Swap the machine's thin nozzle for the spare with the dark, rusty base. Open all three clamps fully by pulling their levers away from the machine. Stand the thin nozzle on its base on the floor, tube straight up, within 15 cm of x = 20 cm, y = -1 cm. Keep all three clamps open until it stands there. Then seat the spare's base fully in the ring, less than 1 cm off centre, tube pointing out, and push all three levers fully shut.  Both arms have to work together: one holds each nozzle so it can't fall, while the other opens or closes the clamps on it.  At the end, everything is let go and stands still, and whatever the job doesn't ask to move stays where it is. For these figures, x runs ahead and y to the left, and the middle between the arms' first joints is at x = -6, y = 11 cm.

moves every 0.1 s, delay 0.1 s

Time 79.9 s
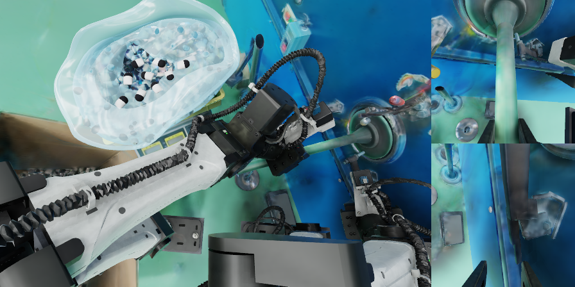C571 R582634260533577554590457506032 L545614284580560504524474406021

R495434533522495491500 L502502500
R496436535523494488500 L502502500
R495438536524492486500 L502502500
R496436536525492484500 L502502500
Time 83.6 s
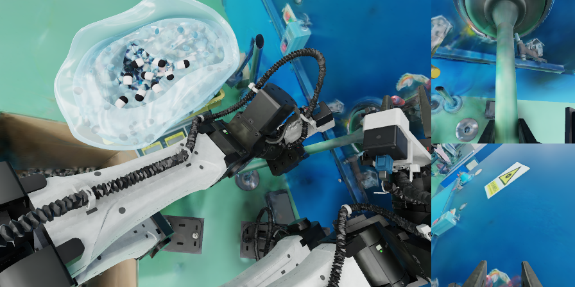C571 R562567292503488599558420488032 L545614284580560504524474406021

R517524511498502504500 L502502500
R517527511497502506500 L503502500
R515525508497503507500 L502502500
R516526506496505509500 L502502500
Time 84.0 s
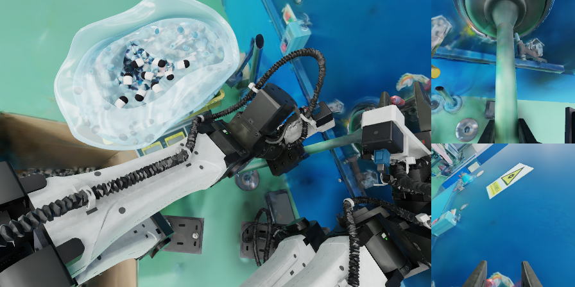C571 R563568295499487599556418489032 L545614284580560504524474406021

R517526503496507511492 L503502500
R517527503495507512492 L503502500
R517527503495507512494 L502502500
R518527502496507512500 L502502500
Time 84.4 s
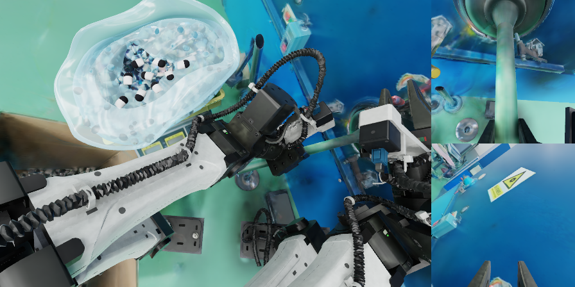C571 R562568295497486599555417490025 L545614284580560504524474406021

R518527502496507512500 L502502500
R518527502496507512500 L503502500
R518527502495508512492 L503502500
R518527502495508513492 L502502500
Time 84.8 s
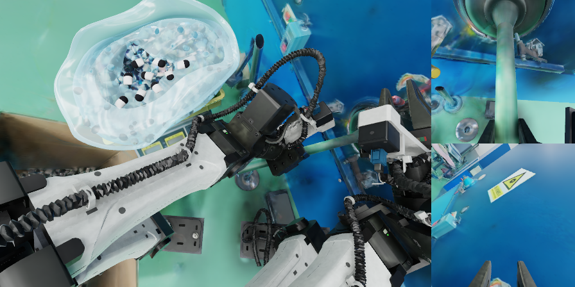C571 R562568295496486599554417490023 L545614284580560504524474406021

R519527502495508513495 L502502500
R519525502496508512500 L502502500
R519525502496508512500 L503502500
R519524502496508512500 L502502500
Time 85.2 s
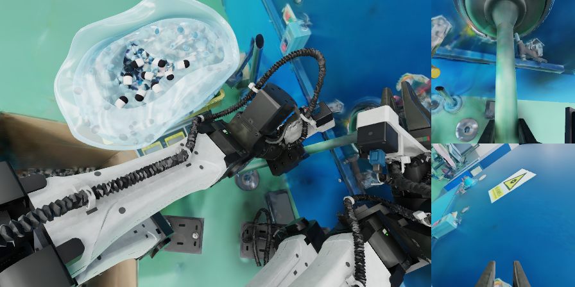C571 R562569295496486599554416491017 L545614284580560504524474406021

R519524502495508513483 L503502500
R519525502495508513483 L502502500
R520523502495509513495 L502502500
R520523502496509512500 L502502500
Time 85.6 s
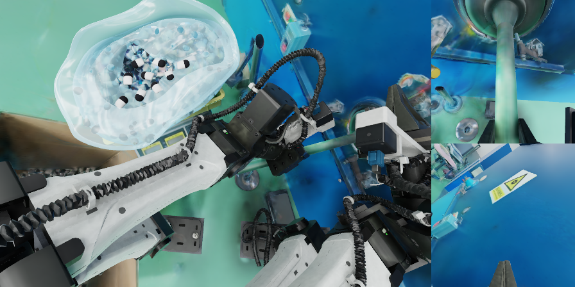C571 R562569296495486599554416491000 L545614284580560504524474406021

R520523501496509512500 L503502500
R520523501496509512500 L502502500
R522528502493510521500 L502502500
R525533503491511529500 L502502500
R527538503489512537500 L502502500
R529543503487513543500 L502502500
R530545503486514548500 L502502500
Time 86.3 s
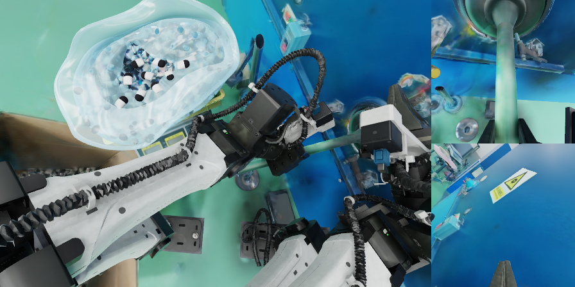C571 R562569296496487599559420492000 L545614284580560504524474406021

R531547503485515551500 L503502500
R532546503484516553500 L503502500
R532545503483517553500 L502502500
R533545503482518553500 L502502500
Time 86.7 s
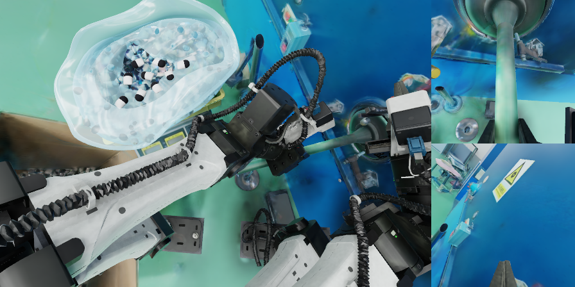C571 R563568296498491600577437496000 L545614284580560504524474406021

R533546502482518553500 L502502500
R532547501482518552500 L503502500
R526544500483515549500 L502502500
R511529500488509544500 L502501500
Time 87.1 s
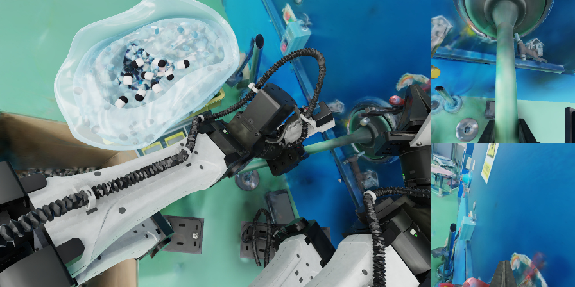C571 R573574297515505599595470487000 L545614284580560504524474406021

R503522500490505541500 L502502500
R500515500492504538500 L502502500
R500511500493504535500 L503502500
R498510501494503532500 L503502500
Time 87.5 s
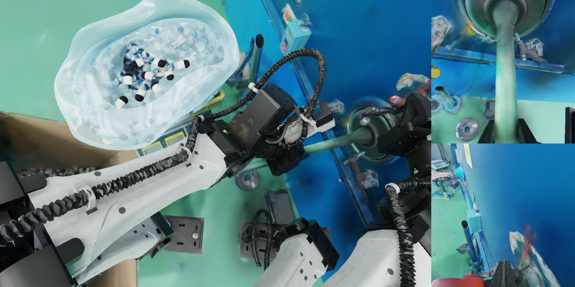C571 R576578297519520596598503480000 L545614284580560504524474406021

R498510501495503529500 L503501500
R498511500495503526500 L502502500
R498512500495503525500 L502502500
R498512500495502523500 L502502500
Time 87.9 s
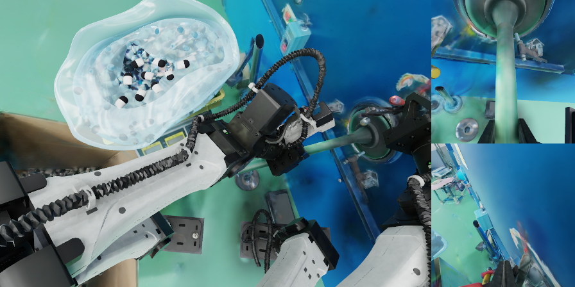C571 R577579297517527595594523477000 L545614284580560504524474406021

R499511500495502524500 L503502500
R500512501496502523500 L503502500
R500513501497503522500 L502502500
R502515501497504521500 L502502500
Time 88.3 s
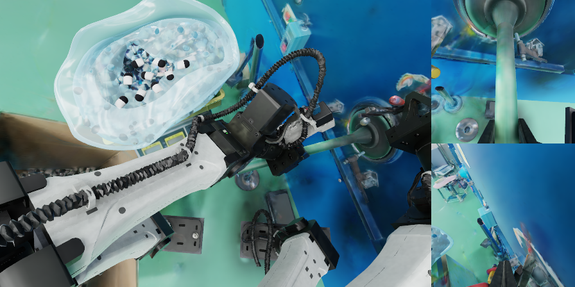C571 R576578297514530594594526478000 L545614284580560504524474406020

R502515501497504520500 L502502500
R502515501497504520500 L502502500
R502515501497504520500 L502502500
R502515501497504520500 L502502500
R502515501497504520500 L503501500
R502509501498503513500 L503501500
R501503500499501505500 L502502500
R500497500501500498500 L502502500
R498491499502498491500 L503502500
R495483497504497483500 L503502500
R493477496505496478500 L502502500
R487465494509494474500 L502502500
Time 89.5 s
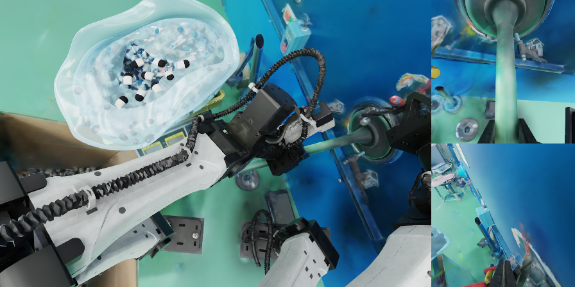C571 R576577297516529594595521478000 L545614284580560504524474406020

R484458493511492473500 L502502500
R482459493513491472533 L503502500
R478460493513489472533 L503502500
R476471493512488471522 L502502500
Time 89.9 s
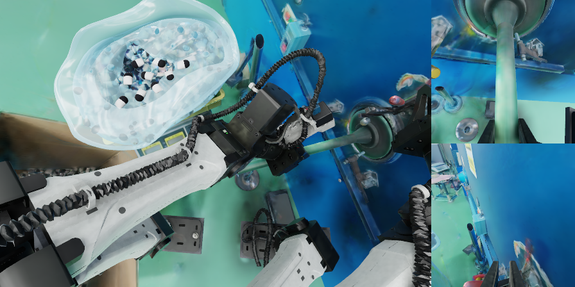C571 R573567294519518596598500480021 L545614284580560504524474406020

R475483494509489471500 L502502500
R476496495507489471500 L503502500
R477499496506490470500 L502502500
R479501496506491469500 L502502500
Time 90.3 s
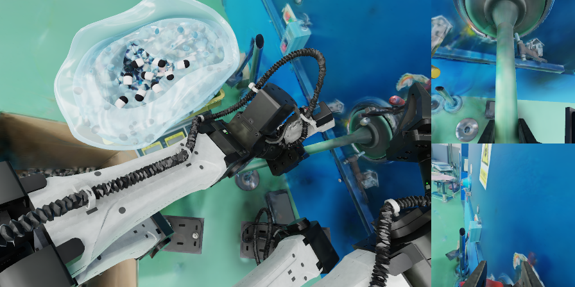C571 R568564292516506598596477486032 L545614284580560504524474406020

R480501496506492468500 L503501500
R482502497505493467500 L502502500
R483502497505494467500 L503502500
R483501497505495467500 L502502500
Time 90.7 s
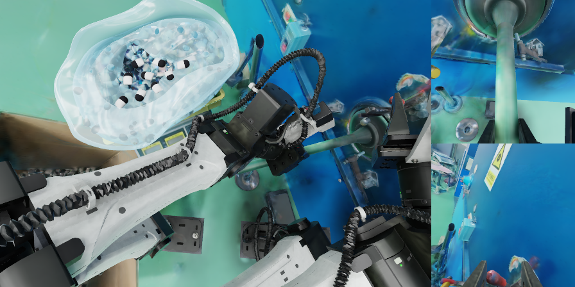C571 R564566291513499599587452488032 L545614284580560504524474406020

R484502497505495467500 L503502500
R486502498505496469500 L502502500
R488502499505496471500 L502502500
R491502500503496479500 L503501500
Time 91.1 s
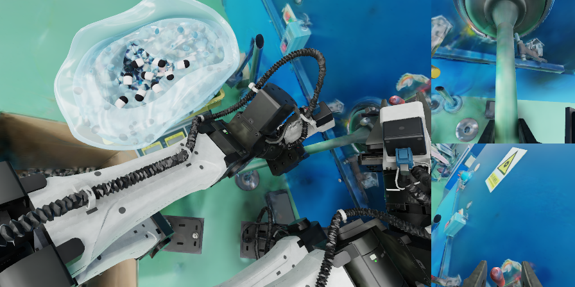C571 R562568290510493599572431487032 L545614284580560504524474406020

R493502502502496486500 L503501500
R495503502501496492500 L502502500
R498508503500496496500 L502502499
R500511504499496499500 L503502500
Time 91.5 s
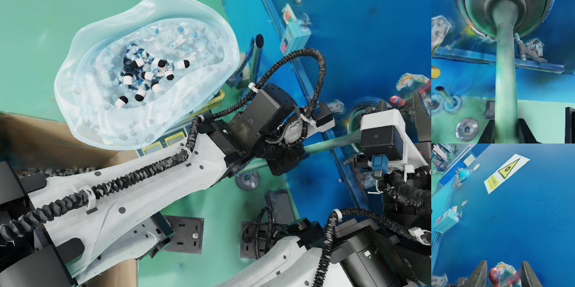C571 R561568290509489599562423486032 L545614284580560504524474406020

R499511504499496500500 L502502500
R497508503499496500500 L502502500
R496506502500496499500 L502502500
R495505502500496499500 L503502500
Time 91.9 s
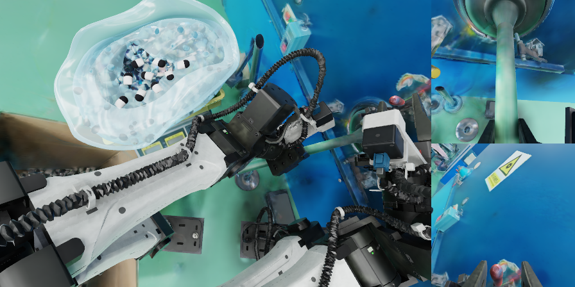C571 R563570291509490599563423487032 L545614284580560504524474406020

R495505501500496499500 L502502500
R495505501500496500500 L502502500
R495505501500496500500 L502502500
R495505501499497500500 L502502500
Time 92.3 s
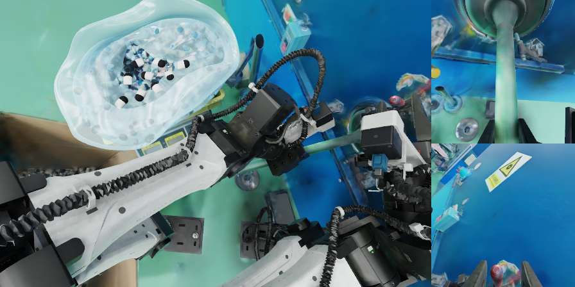C571 R562570291508490599562423487032 L545614284580560504524474406020

R497502501 L503502500
R498501501 L503502500
R498501500 L502502500
L502502500
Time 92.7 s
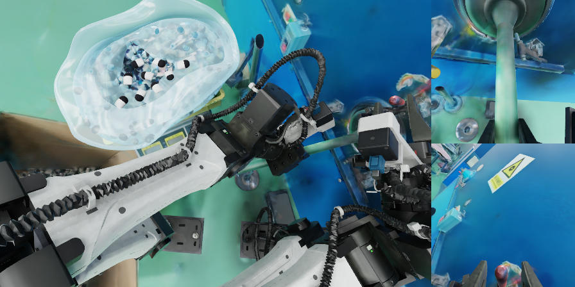C571 R562571291506490599562423489032 L545614284580560504524474406020

L503501500
L502502500
L502502500
R503500502501501498500 L503501500
R505499504502501496500 L502502500
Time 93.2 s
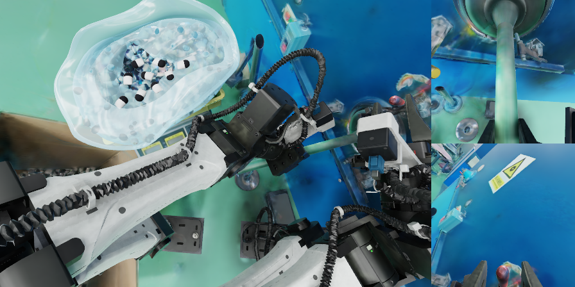C571 R562571291505491599562423489032 L545614284580560504524474406020

R508500506503501495500 L503502500
R512500506503502495500 L503502499
R513500506503503495500 L502502500
R512498505503503494500 L502502500
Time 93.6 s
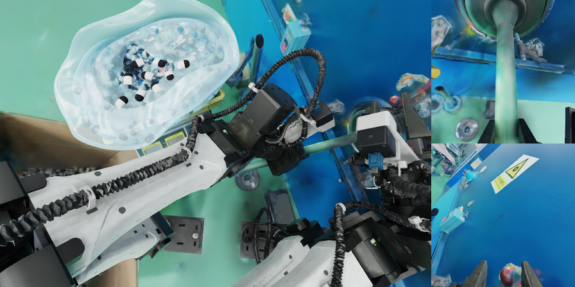C571 R563573293503491600562422491032 L545614284580560504524474406020

R509497503504503494500 L502502500
R509498502503503496500 L503502500
R508500502502503498500 L502502500
R508501503501503499500 L502502500
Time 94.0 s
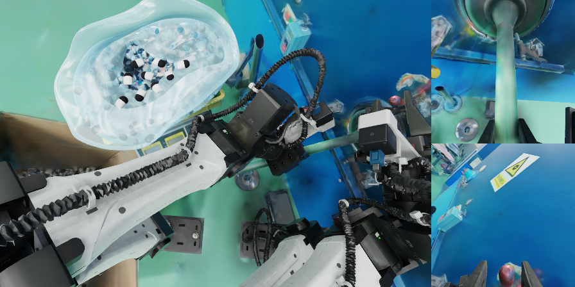C571 R565574295503490599561421491032 L545614284580560504524474406020

R508503503501503500500 L502502500
R508504503500503501500 L502502500
R507502502501503500492 L502502500
R506500501501503499492 L502502500
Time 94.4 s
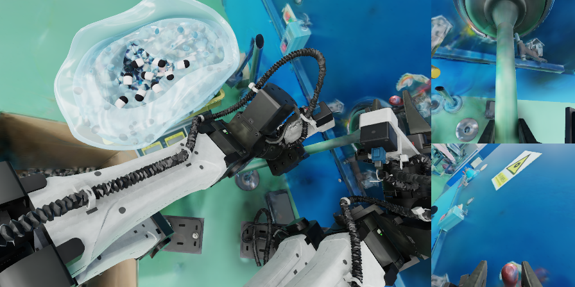C571 R565576296502491600562422492031 L545614284580560504524474406020

R506498500501503499495 L502502500
R506498500502503499500 L503502500
R506498500502503499500 L503501500
R505498499502503499500 L502502500
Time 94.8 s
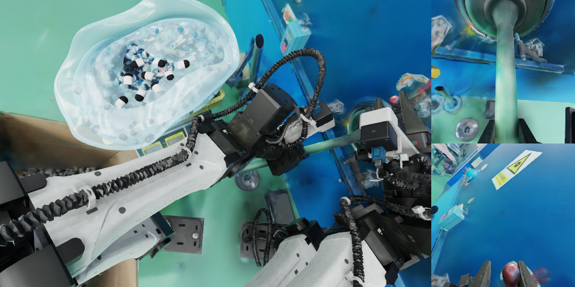C571 R566576296502491600562422492025 L545614284580560504524474406020

R504498499501503499491 L502502500
R503498499501502499491 L502501500
R502498499501502500495 L502502500
L502502500
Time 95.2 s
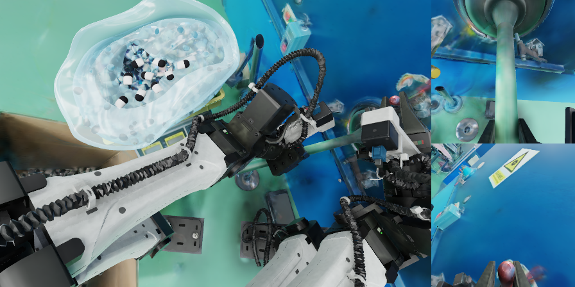C571 R567576296504490599561422489017 L545614284580560504524474406020

L502502500
L503502500
R500500500500500501483 L502502500
R500500500500500501483 L502502500
